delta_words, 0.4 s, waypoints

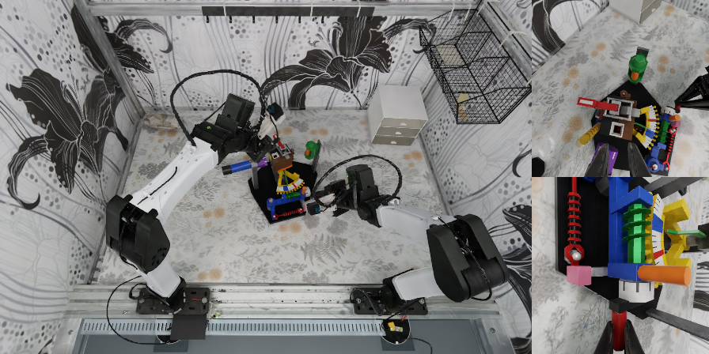R 169 829 431, -56 68 47, -19 -66 73, 11. L 7 653 502, 57 70 42, 59 1 -81, 16. Camera 903, -1 86 52, 100 1 0

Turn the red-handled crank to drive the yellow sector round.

R down 12 near 1 tipnear 1 close 11 L open 1
